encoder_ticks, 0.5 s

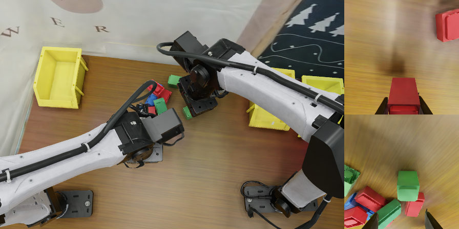R joints 39 107 80 -60 -8 106, 262 -65 81, -4 15 -99, -92 -39 -2, 53. L joints -62 95 61 -56 1 -62, 129 62 61, -1 -1 -100, 1 -100 1, 32. Camera 49 -2 728, 27 -2 -96, -2 -100 1
2494,3260,2953,1370,1962,3259,53,1340,3127,2744,1406,2063,1338,32

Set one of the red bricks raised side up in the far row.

2500,3266,2926,1388,1972,3264,53,1344,3131,2730,1420,2058,1346,0
